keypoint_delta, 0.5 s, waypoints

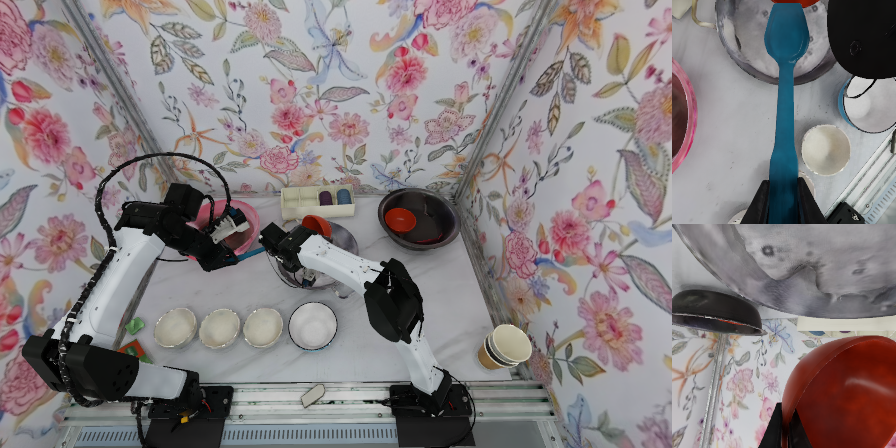R -30 690 509, 41 55 73, -89 9 44, 6. L -264 620 402, 40 89 22, 64 -10 -76, 19. Camera 872, 0 77 64, 100 0 0

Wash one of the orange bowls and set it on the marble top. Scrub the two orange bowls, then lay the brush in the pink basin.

R485519496533429514547441509 L501498500487502516512498487
